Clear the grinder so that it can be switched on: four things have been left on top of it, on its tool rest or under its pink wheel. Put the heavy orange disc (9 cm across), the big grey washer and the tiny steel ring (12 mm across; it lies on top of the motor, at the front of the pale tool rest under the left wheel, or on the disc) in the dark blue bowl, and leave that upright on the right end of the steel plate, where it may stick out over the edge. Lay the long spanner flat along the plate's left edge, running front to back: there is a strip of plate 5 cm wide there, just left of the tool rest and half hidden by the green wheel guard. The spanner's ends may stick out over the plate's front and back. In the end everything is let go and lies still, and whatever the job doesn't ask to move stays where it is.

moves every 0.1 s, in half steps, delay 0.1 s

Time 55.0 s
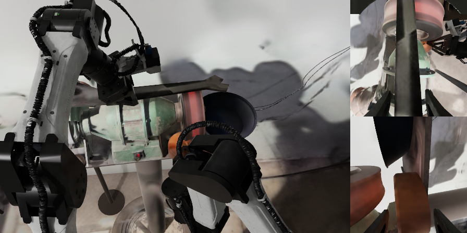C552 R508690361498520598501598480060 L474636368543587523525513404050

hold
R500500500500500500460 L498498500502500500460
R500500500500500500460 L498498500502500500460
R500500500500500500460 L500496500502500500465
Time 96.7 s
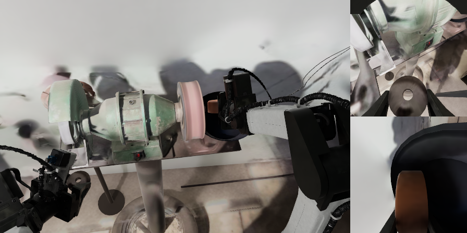C552 R538678394491570571507572431034 L443668328531556577593500463053

R504526482488500497490 L506494499
R505530479486500497490 L506494499
R505530479486500497490 L506494501
R505530479486500497490 L506494501
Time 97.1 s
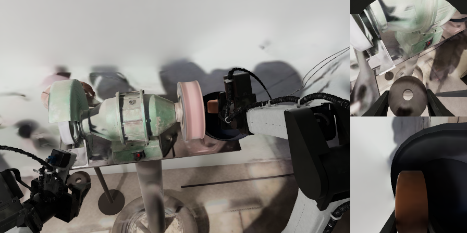C552 R538678394491570571507572431034 L443668328531556576593499462053

R505530481486500497490 L506494501
R505530481486500497490 L506494501
R505528481486500497490 L506494501
R505530481486500497490 L506494501
R505530481486500497490 L504496501
R505530481486500497490 L502496500
R505530481486500497490
R505530481486500497490
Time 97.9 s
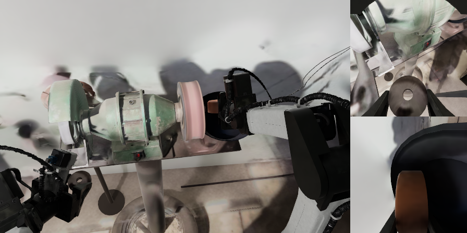C552 R538678394491570571507572431034 L444667328532556576592499462053

R505528481486500497490
R505528481486500497490
R505528481488500497490
R505528481488500497490
R505528481488500497490
R505528481488500497490
R505528481488500497490
R505528481488500497490
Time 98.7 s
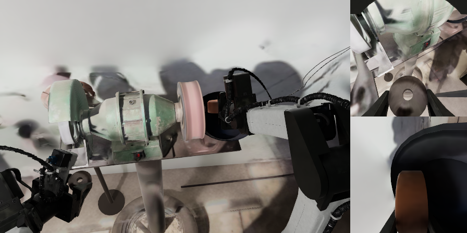C552 R538678394491569571507572431034 L444667328533555576592499461053

R505528481488500497490
R505526481488500497490
R504526482488500497490
R504526482488500497490
R504526482488500497490
R504526482488500497490
R504526482488500497490
R504526482488500497490
R504526482488500497490
R504524482488500497490
R504524482488500497490
R504524482488500497490
R504524482488500497490
R504524482488500497490
R504524482488500497490
R504522484490500498490
R504520484490500498490
R503520486490500498490
R503520486490500498490
R503520486490500498490
R503520486490500498514
R503518486488500497507
R503516486486500497514
R497482514500500500505
R497470522500500500513
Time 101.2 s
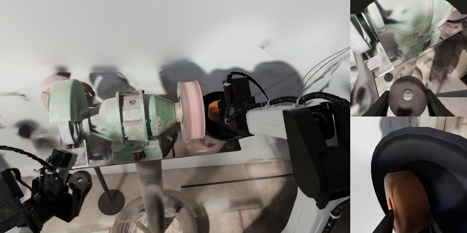C552 R539685387493579561510562422047 L444667328533555576592500461053

R491442545512502503511
R490436551511502505518
R493442548507502504512
R494446544505502503518
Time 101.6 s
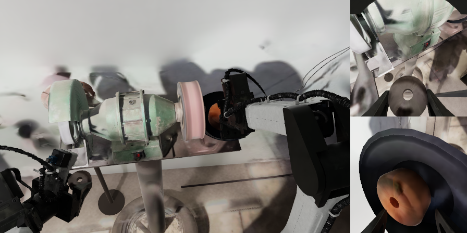C552 R539685386494583555511555417068 L444667328533555576592500461053

R494448542503502503513
R495450528505502503508
R496452518505502503500
R498442510510500502500
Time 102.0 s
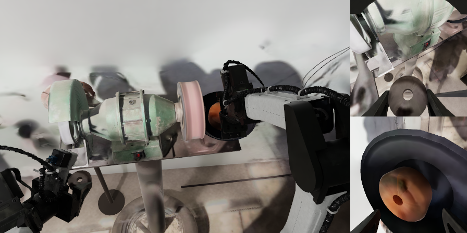C552 R539683385495587549511549413083 L444667328533555576592500461053

R495422511514500503500
R494394507518492500500
R494374501521484497500
R494356501525472491493
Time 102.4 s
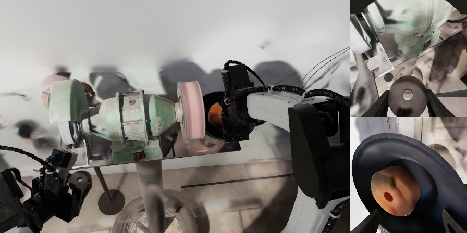C552 R540680379495590542514543411084 L444667328533555576592500461053

R490348506528462488493
R489350510528456486491
R490358508526452484494
R486366507525450481492
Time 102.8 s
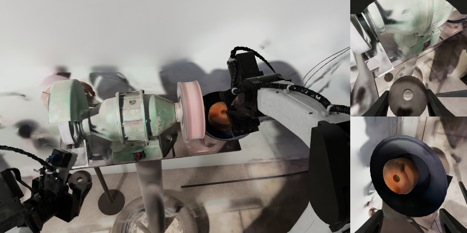C552 R541667376494590544531543415074 L444667328533555576592500461053

R482370506527448482495
R475370509529446482493
R470370507531446483495
R461368509531444483492
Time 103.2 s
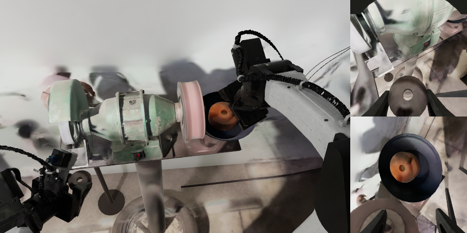C552 R540656373492590542554539426064 L444667328533555576592500461053

R458370511533446483494
R456372512533446483492
R455376510534446486495
R448376510534446486492
